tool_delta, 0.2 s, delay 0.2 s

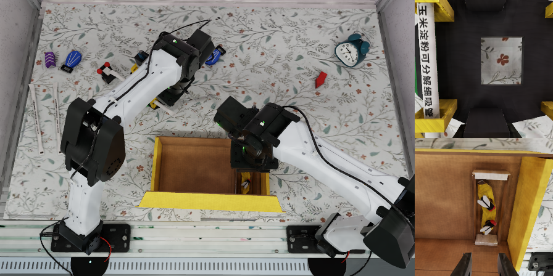R 107 744 176, -1 100 -5, 100 1 -3, 27. L -102 781 387, -28 94 18, 60 3 80, 30. Camera 867, 1 95 31, 100 -1 0

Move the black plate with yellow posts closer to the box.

R500500500500500500499 L499502479495489542489
